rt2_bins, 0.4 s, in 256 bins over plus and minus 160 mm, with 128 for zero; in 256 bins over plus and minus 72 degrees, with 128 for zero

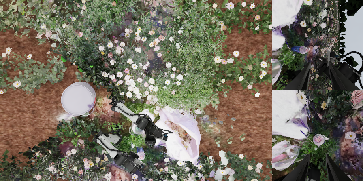R 170 -270 314, 47 -21 -85, -41 -91 0, 40. L 271 -144 426, 12 -88 -46, -16 -47 87, 45. Camera 126 266 2015, 2 -2 -100, 100 0 2

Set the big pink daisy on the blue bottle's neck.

0 128 128 128 128 128 128 145 145 166 108 156 105 120 158
